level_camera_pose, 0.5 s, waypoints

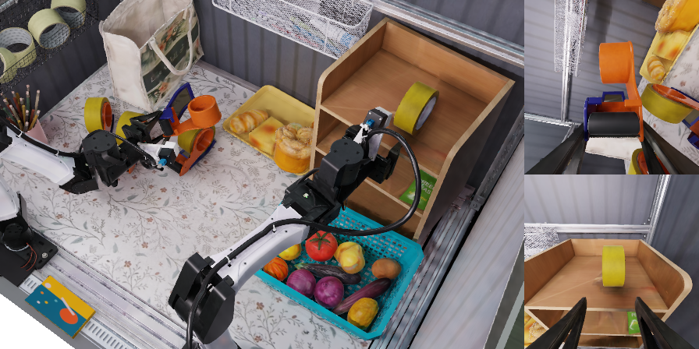R 238 859 716, 64 8 77, 77 -1 -64, 63. L -250 1054 914, 63 2 78, 20 96 -18, 60. Camera 1248, 0 81 59, 100 1 0
R560715429564508577577499436063 L438763479563502578520596482060

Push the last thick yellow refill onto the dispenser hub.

R560716429564510576577500436064 L439765479565500576520597483019
